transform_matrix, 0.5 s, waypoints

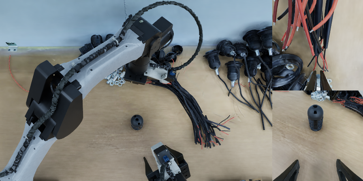R 103 -64 34, 73 39 -56, 47 -88 1, 67. L 350 -4 24, 1 8 -100, -98 21 1, 8. Camera 54 -5 687, 35 0 -93, 0 -100 0
right matrix: 0.488 0.472 0.734 0.103 0.273 -0.881 0.386 -0.064 0.829 0.012 -0.559 0.034; gripper: 0.067
left matrix: -0.211 -0.977 0.007 0.350 -0.974 0.211 0.081 -0.004 -0.080 0.011 -0.997 0.024; gripper: 0.008

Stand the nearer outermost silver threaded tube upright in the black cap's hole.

right matrix: 0.485 0.474 0.735 0.103 0.270 -0.880 0.390 -0.065 0.832 0.009 -0.555 0.033
left matrix: -0.213 -0.977 -0.021 0.340 -0.973 0.214 -0.088 -0.004 0.090 0.002 -0.996 0.059; gripper: 0.004
